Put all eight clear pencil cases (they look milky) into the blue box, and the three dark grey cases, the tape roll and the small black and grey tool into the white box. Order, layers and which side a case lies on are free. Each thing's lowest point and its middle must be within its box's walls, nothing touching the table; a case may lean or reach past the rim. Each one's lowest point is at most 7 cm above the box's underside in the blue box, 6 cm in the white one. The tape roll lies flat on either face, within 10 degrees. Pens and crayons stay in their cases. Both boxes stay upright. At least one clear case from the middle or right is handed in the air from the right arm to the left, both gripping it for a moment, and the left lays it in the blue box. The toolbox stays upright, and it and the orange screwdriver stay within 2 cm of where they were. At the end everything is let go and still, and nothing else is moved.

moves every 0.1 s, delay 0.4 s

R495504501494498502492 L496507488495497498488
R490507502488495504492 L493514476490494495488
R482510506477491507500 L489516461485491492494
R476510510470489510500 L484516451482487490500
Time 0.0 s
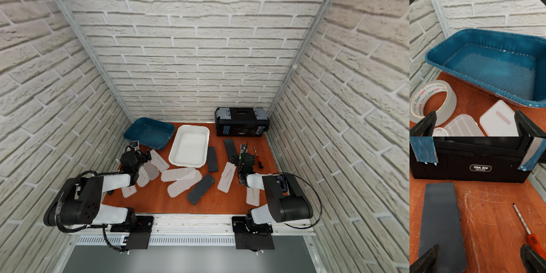C552 R570684356522546586597484484094 L400674358479535591598507520094

R472506513465487512500 L481516445479485488500
R470511510461486512500 L481520442477485487500
R474519504463488511500 L483525438474485486500
R478522500468490509500 L485525437474486486500
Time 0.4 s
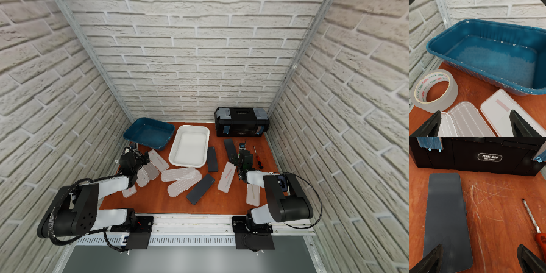C552 R567686358516558580598484492086 L399675353478542588597504523083

R487521493477494505500 L485523430472485484500
R493517492486496503500 L484520422471483482500
R498510492492498501500 L487523429473485484500
R499505496496499501500 L493527438476488485500
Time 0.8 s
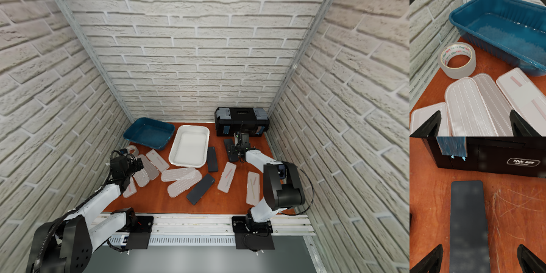C552 R559684370499580560600495508086 L392678335470561573592499539083

R499502499 L501526459482494489500
L503519476489498493500
L504511490495501496500
L503507494497501498500
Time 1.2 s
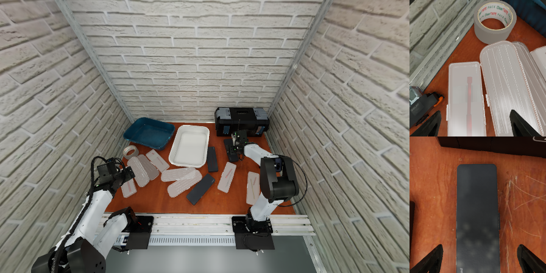C552 R557688368496586551599498511086 L384683315468580551583498556083

L503505495
R500499502 L503505495
R500499502 L503505495
L503505495
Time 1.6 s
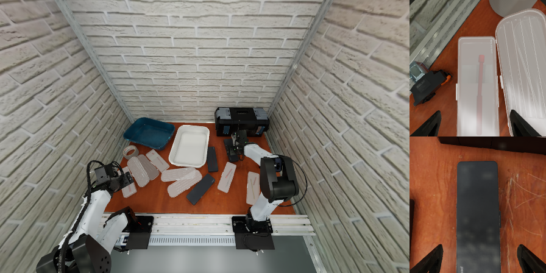C552 R557688367496586550599498511086 L384686311470585544581498559083

L502504496
L502502497
hold
hold
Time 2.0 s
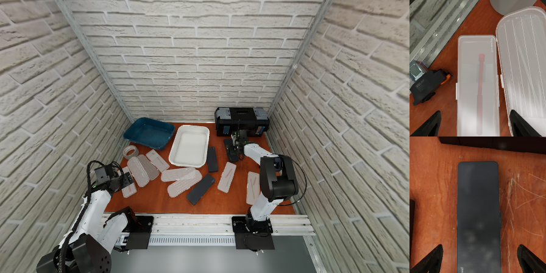C552 R557688368496587550599499511086 L384687310471585543581498559083

hold
hold
hold
hold
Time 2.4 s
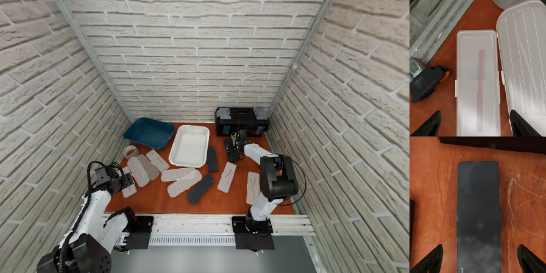C552 R557688368495587550599499511086 L385688309472586542581498558083

hold
hold
L499503501501499500500
L499507502502498500500
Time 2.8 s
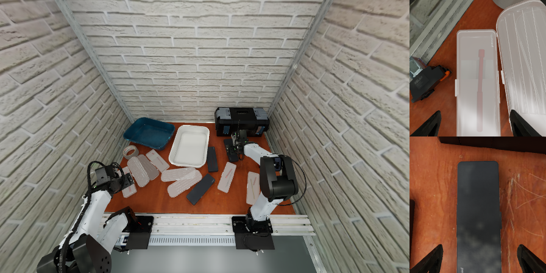C552 R557688368495587550599499511086 L385688309472586542581498558083

R500503501 L499515503503498501500
R499507502501500500500 L498519505504498501500
R499517502 L497521506503499501500
R499525501 L496519509504499502500
R499533497 L496514509504499502500
R499537495 L496510509504499502500
R499529496 L496503510505499502500
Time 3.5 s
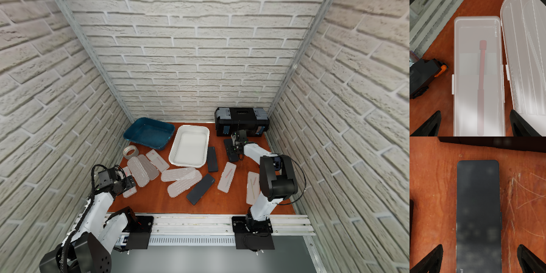C552 R557689368495587550599499511086 L386694307472587541581498558083

R500521498 L496501509504499502500
R500510499502500500460 L499500507503499501462
R499506498501500500460 L501500505502499500462
R499506496499500500475 L501501504501499500477
